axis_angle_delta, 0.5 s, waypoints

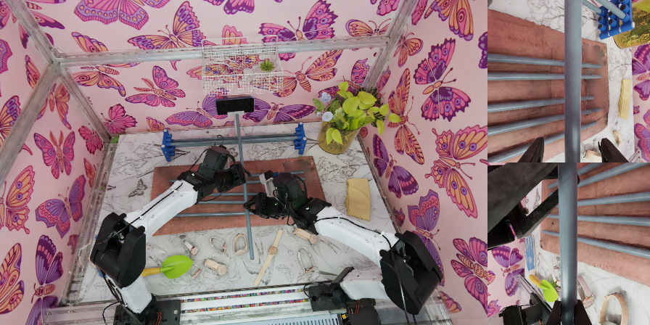R 269 -34 153, 34 75 -57, 7 -63 -78, 12. L 376 -25 161, 41 -61 -68, -5 -76 65, 50. Camera -97 1 943, 56 -4 -83, -8 -100 -1

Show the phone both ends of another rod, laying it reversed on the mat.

right position: 0.0 0.0 0.0; rotation: -0.70 -0.48 0.54 0.3; gripper: 0.0
left position: 0.0 0.0 0.0; rotation: 0.87 -0.18 0.46 0.1; gripper: 0.7
